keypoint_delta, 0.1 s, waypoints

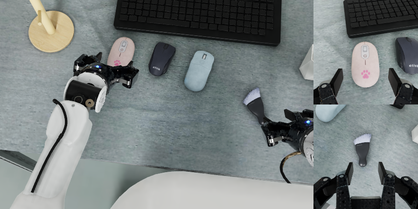R 280 903 242, -20 83 52, 94 1 34, 51. L -102 925 398, 22 71 67, 95 -1 -30, 78. Camera 981, 0 96 29, 100 0 0

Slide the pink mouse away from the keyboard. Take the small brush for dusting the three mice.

R492522498508509484498508485 L500499501495500501503499499
